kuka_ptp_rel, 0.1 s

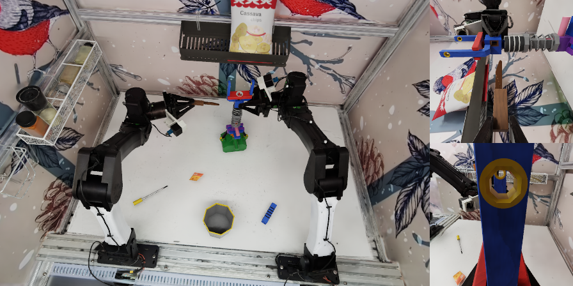R joints 12 131 111 15 -88 -6, 485 -44 290, -14 99 -1, 99 14 2, 32. L joints -2 107 71 37 65 90, 470 134 281, 39 -92 -3, 0 3 -100, 14. Camera -92 14 935, 53 3 -85, 8 -100 1

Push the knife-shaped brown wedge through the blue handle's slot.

R: PTP_REL {A1 0.00, A2 0.09, A3 0.50, A4 -1.45, A5 0.04, A6 -1.08}
R: GRIP(0.0)
L: GRIP(0.0)
